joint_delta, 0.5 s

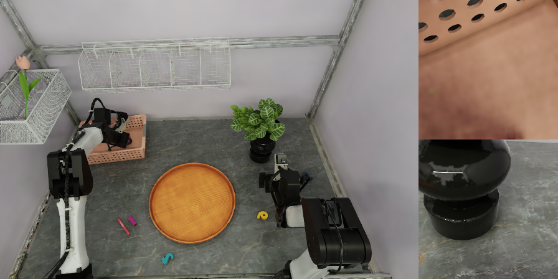R joints -1 89 20 46 1 -3, 384 -314 81, 92 -3 -39, -2 -100 5, 94. L joints 4 146 121 -34 13 20, 611 313 18, 52 -18 -84, -33 -95 0, 40. Camera -121 -68 876, 64 0 -76, -2 -100 -2

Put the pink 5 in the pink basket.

L494509510518512497495
